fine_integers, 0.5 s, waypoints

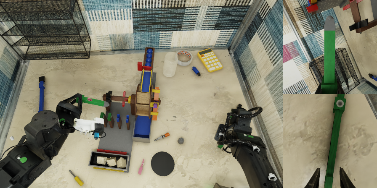R 242 -400 53, 36 -27 -89, -49 -87 6, 33. L 324 152 269, 92 -22 -32, -20 42 -88, 20. Camera 19 -46 827, 49 -2 -87, -5 -100 -1
24165,-39950,5346,28101,-7099,6349,3349,32418,15212,26882,-9346,17839,-9507,2037

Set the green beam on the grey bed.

26130,-41858,6284,27481,-8940,7329,3354,32418,15212,26882,-9336,17835,-9509,0
